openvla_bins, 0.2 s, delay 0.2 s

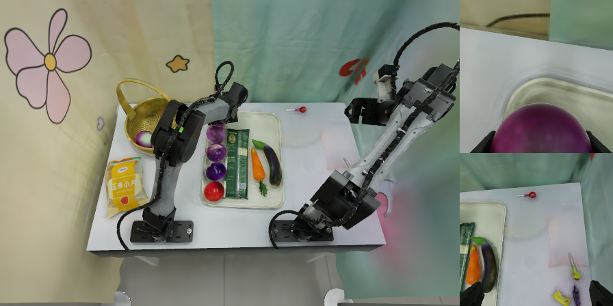R 371 -112 727, -10 -15 98, 99 5 11, 93. L -43 -148 1059, -21 -7 98, 97 -15 20, 73. Camera 902, 2 -49 -87

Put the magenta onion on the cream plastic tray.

128 128 128 128 128 128 255 126 119 109 125 127 121 233
